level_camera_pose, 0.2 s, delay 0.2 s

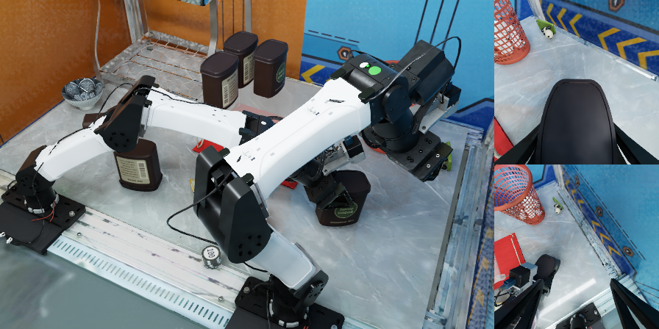R 277 527 582, 47 82 32, 56 0 -83, 93. L 204 716 688, 74 65 14, 18 0 -98, 71. Camera 807, 0 68 73, 100 0 0
R569632396547582532556500417093 L551679422574565514518500402071

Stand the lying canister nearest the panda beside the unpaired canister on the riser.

L549669424575564517525496403030
